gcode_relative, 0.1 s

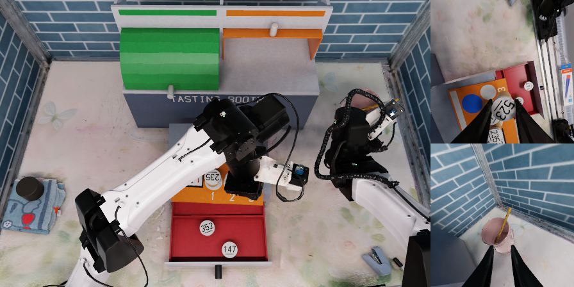R 423 -363 175, 73 -60 -34, -68 -68 -26, 28. L 235 -81 199, -13 -30 -95, -97 24 6, 36. Camera 2 -4 867, 45 1 -89, 1 -100 -1

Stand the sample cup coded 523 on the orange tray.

T1 G91 G1 X4.1 Y-1.5 Z-2.4 A0.4 B-0.5 C-1.6 S27.5
T2 G91 G1 X3.2 Y0.5 Z-0.8 A-0.1 B0.1 C1.1 S30.8
